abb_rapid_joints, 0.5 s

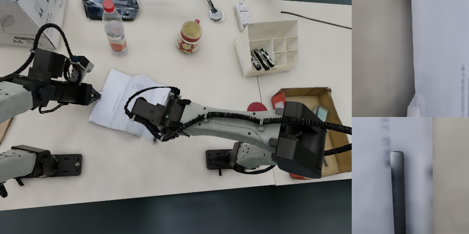R joints 69 93 55 -46 10 85, 130 -55 38, 19 2 -98, -29 -96 -7, 19. L joints -14 78 31 -22 28 -7, 229 171 34, 20 -53 -82, -28 -84 47, 9. Camera -4 -2 700, 23 -15 -96, -4 -99 14
T_ROB_R: MoveAbsJ [68.6,93.4,54.5,-46.2,9.7,85.3], vmax, fine, tool0;
T_ROB_R: g_MoveTo 19.3;
T_ROB_L: MoveAbsJ [-14.0,77.8,31.1,-22.1,28.0,-6.6], vmax, fine, tool0;
T_ROB_L: g_MoveTo 8.5;

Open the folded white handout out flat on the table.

T_ROB_R: MoveAbsJ [68.7,93.6,54.1,-50.5,9.8,85.4], vmax, fine, tool0;
T_ROB_R: g_MoveTo 17.9;
T_ROB_L: MoveAbsJ [-13.7,77.7,31.4,-22.2,27.0,-6.4], vmax, fine, tool0;
T_ROB_L: g_MoveTo 0.0;
